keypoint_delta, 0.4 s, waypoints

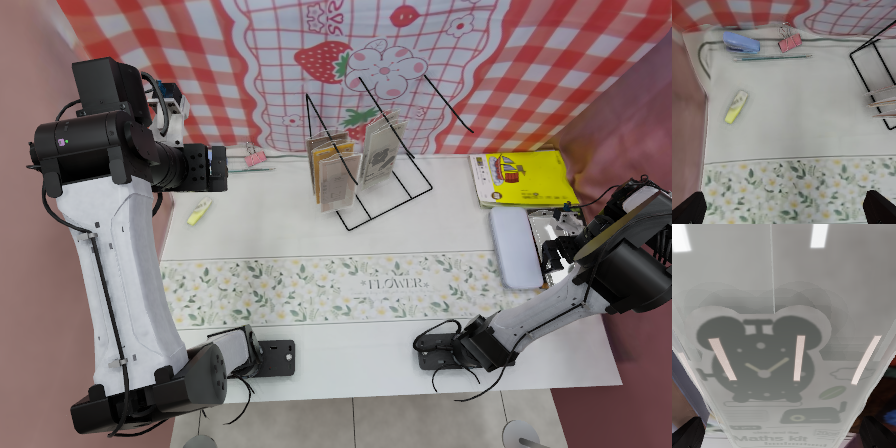R 538 764 218, 0 97 -25, 100 1 4, 94. L -224 484 296, 0 89 45, 100 -1 2, 95. Camera 799, 1 92 39, 100 -1 0

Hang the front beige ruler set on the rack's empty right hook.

R495436502497501504506500504 L500500500
